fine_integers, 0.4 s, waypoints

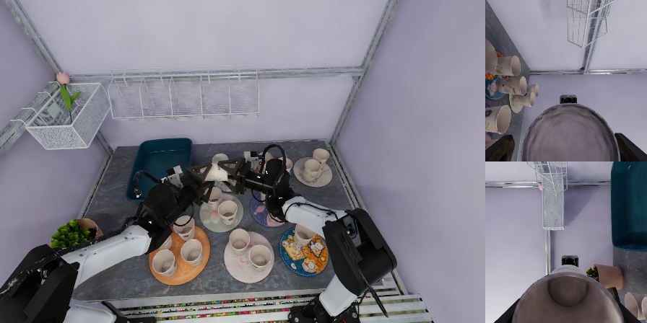R 385 -12 258, 42 91 0, 0 1 -100, 69. L 378 29 252, 76 -65 -1, 1 0 100, 84. Camera -63 -49 818, 65 -4 -76, -6 -100 0
38520,-1193,25844,-15392,3386,-3348,6903,37845,2880,25234,14654,6859,6706,8423

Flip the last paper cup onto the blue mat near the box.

32718,-5586,22094,-18007,3173,-3499,6394,36768,5940,25298,14693,6794,6621,8444
